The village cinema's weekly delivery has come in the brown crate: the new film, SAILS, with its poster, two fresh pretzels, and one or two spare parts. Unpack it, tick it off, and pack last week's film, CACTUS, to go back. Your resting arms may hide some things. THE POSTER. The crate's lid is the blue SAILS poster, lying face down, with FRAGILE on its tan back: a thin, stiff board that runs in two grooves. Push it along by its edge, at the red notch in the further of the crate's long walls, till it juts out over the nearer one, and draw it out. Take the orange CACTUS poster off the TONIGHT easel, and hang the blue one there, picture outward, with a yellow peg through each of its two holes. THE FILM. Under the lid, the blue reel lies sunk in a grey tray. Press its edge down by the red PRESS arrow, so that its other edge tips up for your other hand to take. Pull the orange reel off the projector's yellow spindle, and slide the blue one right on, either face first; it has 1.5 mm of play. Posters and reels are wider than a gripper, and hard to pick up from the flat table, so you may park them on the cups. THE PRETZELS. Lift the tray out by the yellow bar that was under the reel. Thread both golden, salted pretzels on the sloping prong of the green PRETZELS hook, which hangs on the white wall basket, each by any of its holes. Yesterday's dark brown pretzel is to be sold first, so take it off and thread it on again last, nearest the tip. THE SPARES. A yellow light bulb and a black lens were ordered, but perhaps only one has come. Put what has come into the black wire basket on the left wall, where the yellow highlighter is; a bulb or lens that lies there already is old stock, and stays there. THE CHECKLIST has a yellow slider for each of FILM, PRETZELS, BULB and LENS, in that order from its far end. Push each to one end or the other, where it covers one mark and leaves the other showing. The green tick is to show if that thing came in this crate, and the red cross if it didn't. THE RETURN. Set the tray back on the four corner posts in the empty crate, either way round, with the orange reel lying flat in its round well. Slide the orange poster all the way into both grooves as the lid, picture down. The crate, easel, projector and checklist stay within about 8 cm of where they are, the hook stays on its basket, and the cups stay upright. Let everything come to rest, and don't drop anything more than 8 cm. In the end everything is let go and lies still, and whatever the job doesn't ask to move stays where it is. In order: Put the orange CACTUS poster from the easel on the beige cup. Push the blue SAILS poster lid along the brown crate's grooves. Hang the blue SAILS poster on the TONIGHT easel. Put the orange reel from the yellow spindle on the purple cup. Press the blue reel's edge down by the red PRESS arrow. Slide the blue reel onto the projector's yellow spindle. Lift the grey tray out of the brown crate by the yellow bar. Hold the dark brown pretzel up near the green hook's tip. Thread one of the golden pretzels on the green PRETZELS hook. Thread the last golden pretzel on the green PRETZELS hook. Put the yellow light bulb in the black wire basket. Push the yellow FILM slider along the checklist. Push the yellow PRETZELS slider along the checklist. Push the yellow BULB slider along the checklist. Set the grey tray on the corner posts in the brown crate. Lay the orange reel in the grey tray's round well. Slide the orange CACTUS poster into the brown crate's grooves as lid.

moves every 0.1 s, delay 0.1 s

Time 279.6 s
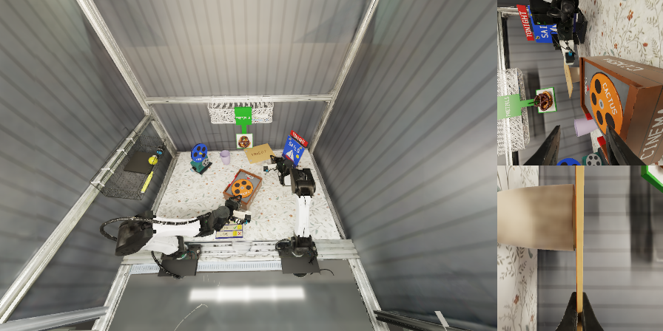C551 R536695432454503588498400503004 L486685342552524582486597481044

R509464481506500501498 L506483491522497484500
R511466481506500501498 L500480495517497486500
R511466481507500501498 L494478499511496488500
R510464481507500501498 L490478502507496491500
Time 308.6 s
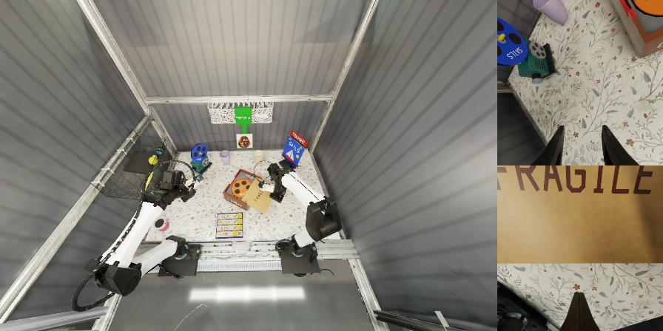C551 R537696346501600499548500588000 L420670353512577563559545433036

L499496499
L500497499
L500498499
hold
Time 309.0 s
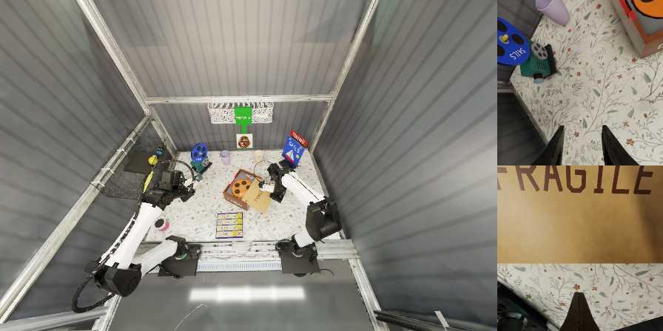C551 R537696346501600499548500588000 L420669353512576563559546433036

hold
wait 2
R499507500
R499515500
R499522500
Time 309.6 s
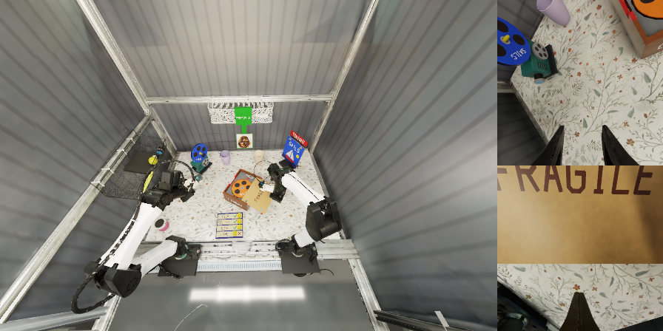C551 R537697346501600499548500588000 L420669352512576563559546433036

R499525501
R498526503
R498528504
R498522504
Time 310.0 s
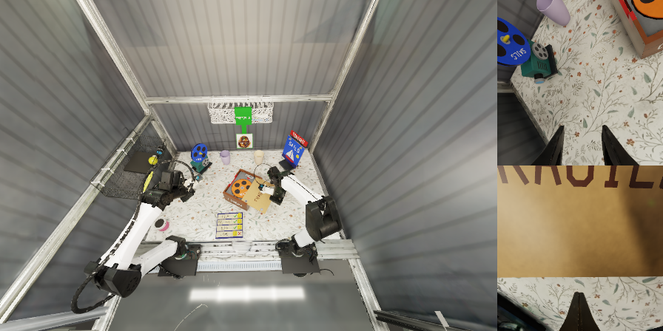C551 R537703345501600499548500588000 L420669352512576563559546433036

R498514504
R490507508
R483504510
R477503513
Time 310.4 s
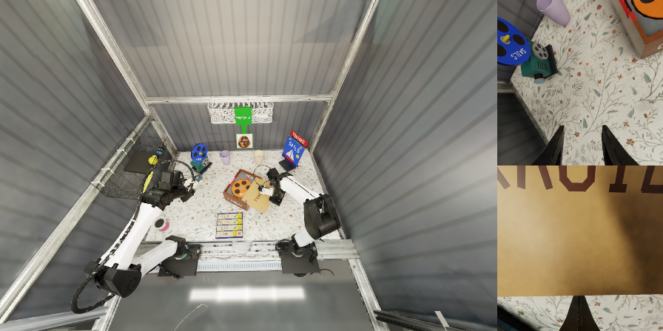C551 R535706346501600499547500588000 L420669352512576563559546433036

R474499517
R470498519
R463498522503500504500
R457498526505499507500
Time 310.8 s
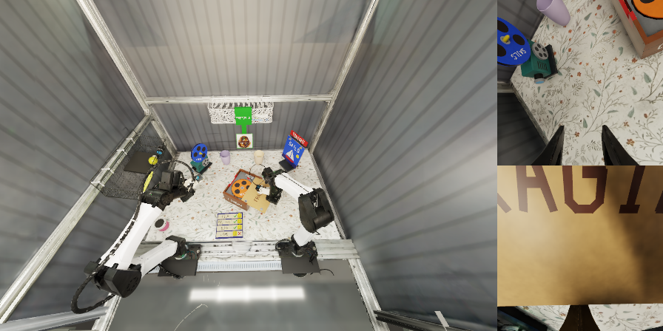C551 R533705347510599493549501587000 L420669352512576563559546433036

R451498530506499510500
R446499534507499512500
R442500536508499513500
R445500534508500512500
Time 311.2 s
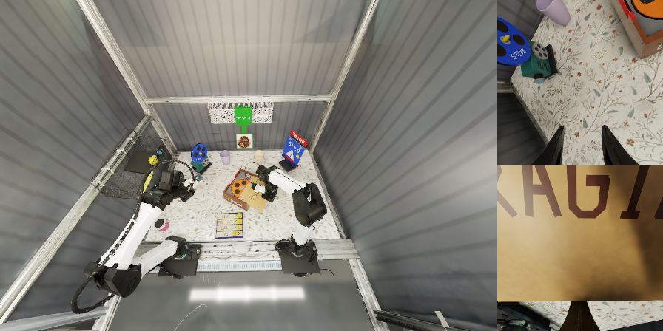C551 R526704351510599493547501588000 L420669352512576563559546433036

R451501531507501510500
R461501524504501507500
R471502518502502504500
R479502513
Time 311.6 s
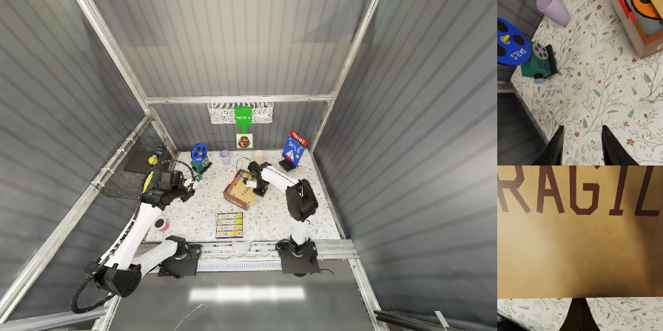C551 R513703359502600499547500588000 L420669352512576563559546433036

R482502510
R485502509
R486502507
R489502506
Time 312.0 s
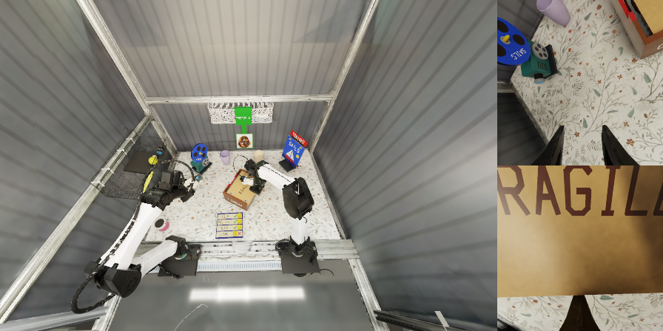C551 R509702361500600500547499588000 L420669352512576563559546433036

R490502505
R491502504
R491502504
R492502503
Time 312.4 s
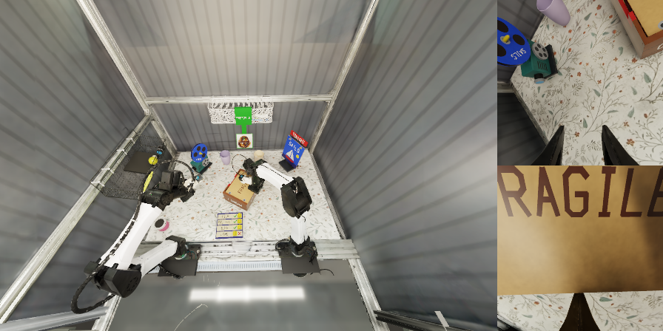C551 R507701362500600500548500588000 L420669352512576563559546433036

R492502503
R493503503
R495504502
R496505502
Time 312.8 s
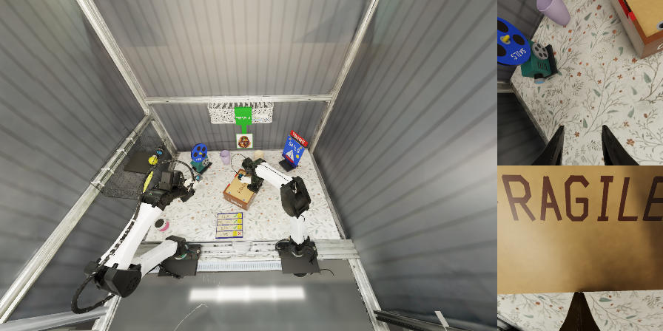C551 R506700363500600501548499588000 L420669352512576563559546433036

R496505501
R496505501
R497505501
R498505501
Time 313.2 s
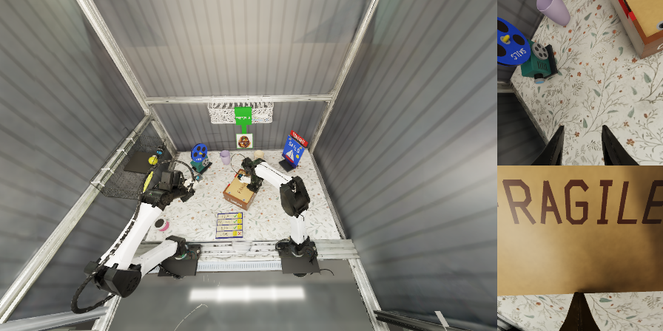C551 R506700363500600500548500588000 L420669352512576563559546433036

R498505500
R499505500
R499505500
R499505500
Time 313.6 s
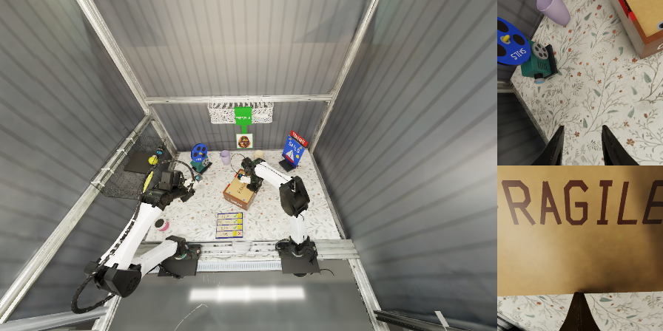C551 R506700363501600500548500588000 L420669352512576563559546433036

R499505500
R499505500
R499505500
R499505500
R499505500
R500496499
R501487499
R510474494499499500530
R520460489500500500530
R533448482500500500519
R540436478
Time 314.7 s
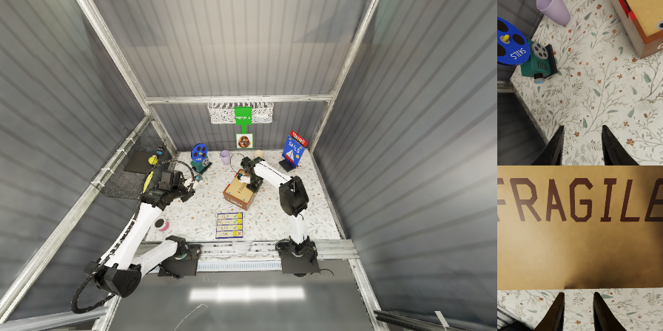C551 R507697361503600496548502588029 L420669352512576563559546433036

R533443484503499502500
R522459488503499502500
R512477492
R509486493
